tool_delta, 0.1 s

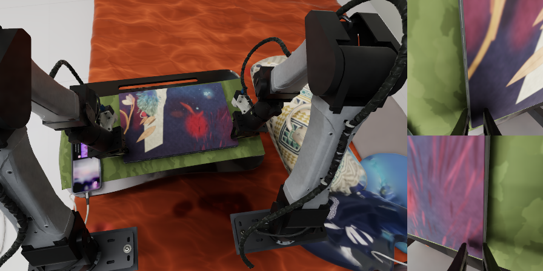R 149 673 329, -32 94 -7, 93 33 17, 19. L -190 678 268, 32 94 6, 93 -33 18, 19. Camera 706, 6 90 43, 100 -7 0

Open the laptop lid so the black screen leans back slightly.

R493486511506497499499 L498512503494499501499
